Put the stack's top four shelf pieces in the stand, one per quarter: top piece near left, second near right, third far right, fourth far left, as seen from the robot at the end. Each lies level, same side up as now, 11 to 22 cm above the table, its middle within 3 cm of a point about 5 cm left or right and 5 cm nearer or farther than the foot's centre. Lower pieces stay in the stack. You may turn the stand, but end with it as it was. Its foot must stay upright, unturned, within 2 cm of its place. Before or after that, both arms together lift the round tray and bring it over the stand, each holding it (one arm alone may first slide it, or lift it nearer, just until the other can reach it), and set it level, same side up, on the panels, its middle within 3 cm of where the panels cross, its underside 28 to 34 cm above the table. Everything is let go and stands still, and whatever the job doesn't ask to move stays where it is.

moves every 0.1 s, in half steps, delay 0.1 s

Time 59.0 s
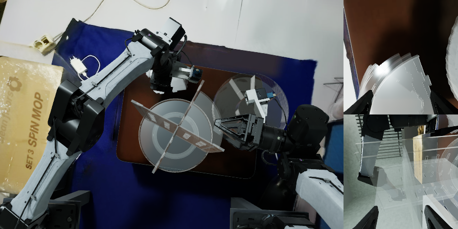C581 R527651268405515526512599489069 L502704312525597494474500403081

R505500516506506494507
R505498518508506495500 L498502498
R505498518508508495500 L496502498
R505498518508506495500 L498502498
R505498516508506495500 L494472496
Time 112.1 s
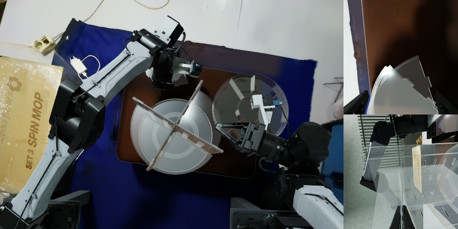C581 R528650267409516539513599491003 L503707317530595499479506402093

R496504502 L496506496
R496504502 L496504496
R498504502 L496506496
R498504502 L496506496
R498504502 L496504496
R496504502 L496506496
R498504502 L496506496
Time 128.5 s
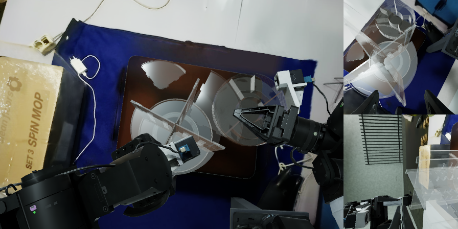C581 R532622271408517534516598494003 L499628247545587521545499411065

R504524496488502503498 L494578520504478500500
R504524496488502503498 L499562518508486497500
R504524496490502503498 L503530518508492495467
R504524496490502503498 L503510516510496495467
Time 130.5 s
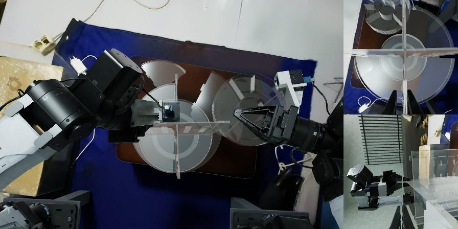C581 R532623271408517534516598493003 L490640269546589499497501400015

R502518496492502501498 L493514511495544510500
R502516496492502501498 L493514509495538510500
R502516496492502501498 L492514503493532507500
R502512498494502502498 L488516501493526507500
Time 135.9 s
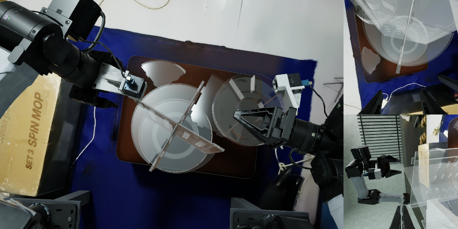C581 R532625270408518534515598489003 L473636283539591486467499406054

hold
hold
R500516498500502500498
R500530496500504500498
R500554494502510500498
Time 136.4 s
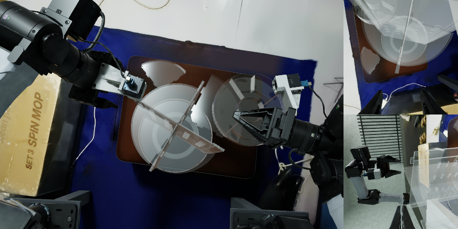C581 R532627270408518534515598488003 L473636283539591485467499406054

R500564496506512500498
R498564502510512499498
R497548512514510497498
R496532520516508497498
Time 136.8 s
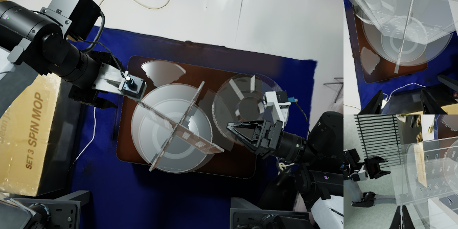C581 R532641266409518537512598482003 L473636283539591485467499406054

R494526520516506497498
R493518517516506495498
R493514515516506495498
R491508513516506495498
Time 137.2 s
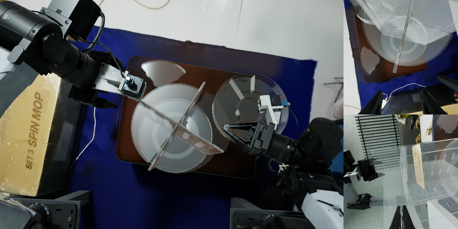C581 R531647266409517538511598483003 L473636283539591485467499406054

R491506511512504497498
R491504511510504497498
R489504511510504497498
R487506509508504497498
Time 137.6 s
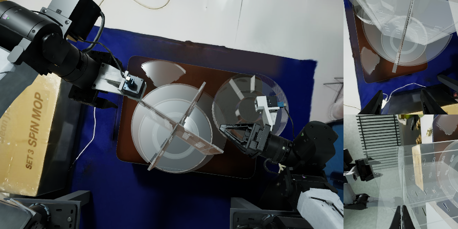C581 R530650267409516539512598486003 L473636283539591485467499406054

R487508507508504497498
R492502505506504496498
R494498506506502498498
R496496506
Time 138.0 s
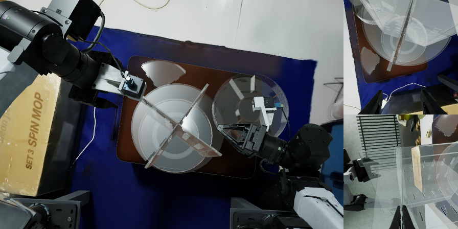C581 R529651267410517540512598487003 L473636283539591485467499406054

R496496506
R496496506
R496496504
R498496504
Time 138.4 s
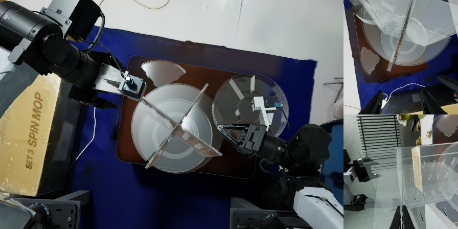C581 R529651267410516540512598487003 L473637283539591485467499406054

R498498504
R498498504
R498496504
R498498504
R498496504
R498498504
R498496504
R498496504
R498496504
R498498504
R496498504
R498498504
R498498504
R498498504
R498498504
R498498504
R498498504
R498498504
R498498504504502498524
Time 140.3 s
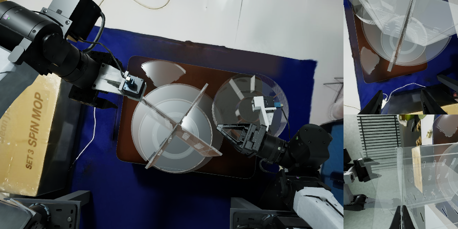C581 R528651267410516540512599488003 L473637283539591485467499406054

R498498504502502498524
R500500502502502498516
R502500504
R504500504
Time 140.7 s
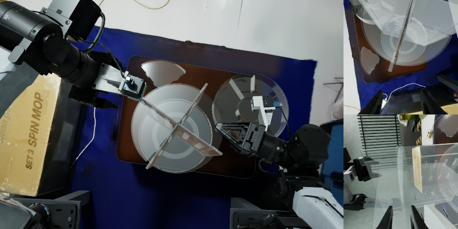C581 R528651267410516540513599489026 L473637283539591485467499406054

R502500502
R502500502500502500540
R504500502500502500540
R502500502500502500534
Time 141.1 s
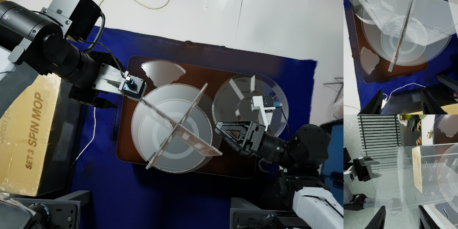C581 R528651267410516540513599489055 L473637283539591485467499406054

R502502502500502500514
R502502502500502500507
R502502502
R502504502
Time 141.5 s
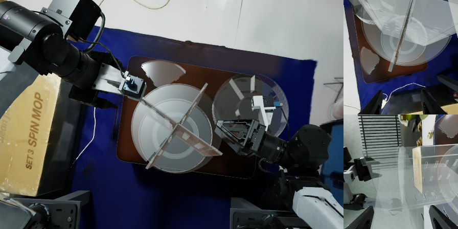C581 R528650267410515540513599490079 L473637283539591485467499406054

R502504502
R502504502
R502504502
R502504502
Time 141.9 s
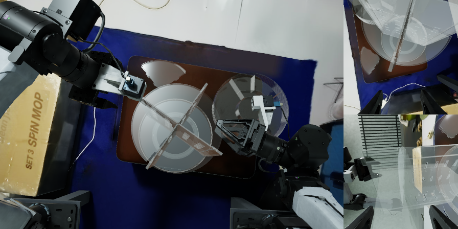C581 R528650267410515540512599490079 L473637283539591485467499406054

R502504502
R519502508498510498500 L511504507502500498500
R535502515498516498500 L523508512504502496500
R558502527498526500500 L539512517506504494500
R578504534498534498500 L550514524509504493500
R583504537498536498500 L559510511509504491500
R585502537500536498500 L566502501509502491500
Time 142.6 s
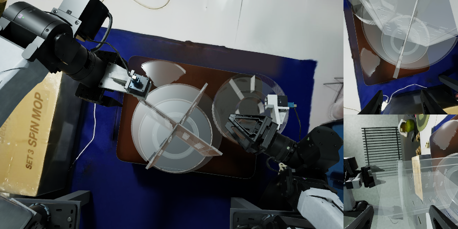C581 R537651271416516552511599488079 L476640284539591484466499406054

R571508538505520484470 L572496484509500493500
R561516543508506473470 L575498470506498494500
R548522548511492459484 L569500465504498496500
R545532544512486453500 L559496471506496496500
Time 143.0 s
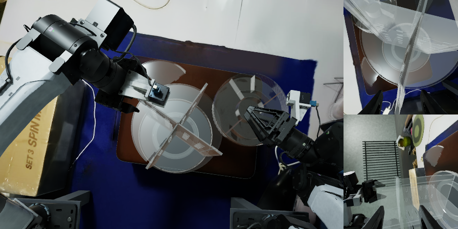C581 R548651278423520561517598489049 L485643280540590484463500407054

R539542533510482451500 L537488489508494495469
R538548527508482448500 L520484500508492495469
R538548525508480446500 L508478505508488495483
R540544525510480447500 L502476500508486495500
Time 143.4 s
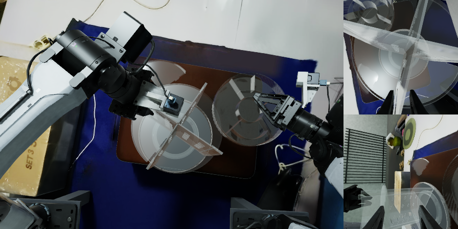C581 R554655287425533557540592499049 L491645277540590483464499407024

R544542528510480447500 L496474494510478495500
R544542528510480447500 L495468492510474495500
R546540530510480447500 L493464489512466495500
R546540530510478447500 L495466488512460495500
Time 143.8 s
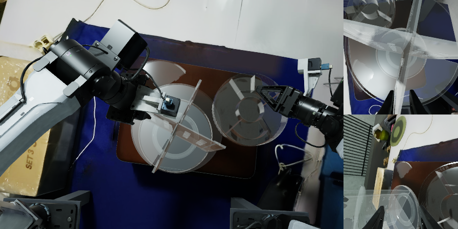C581 R559660293430548553562578510049 L488645274541590485473496404023

R544540528510476447500 L497470482512454497500
R542540527510474449500 L499470482512448497500
R540542525510470451500 L503470482512444495500
R538544523508468452500 L503470482512440495500
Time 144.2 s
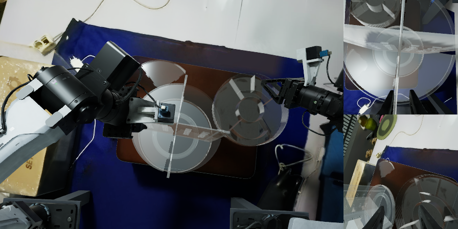C581 R566665300439561550578559523049 L486645268541591492492495400023

R532544521508464454500 L507470485512438495494
R529546516507460456500 L511470487512438495494
R523546514505456460500 L515472487512436495495
R521548512505454462500 L515472487513436493500
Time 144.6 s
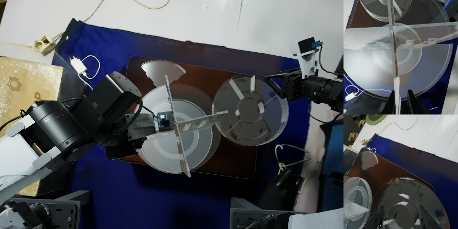C581 R572671305446571545583538540049 L485645261539592503517495402017

R519548508503452464500 L519472487513434493500
R518548505503452466500 L519470489513432493500
R518546503503450466500 L525470494513432491495
R516546503501450466500 L525472494513432491495
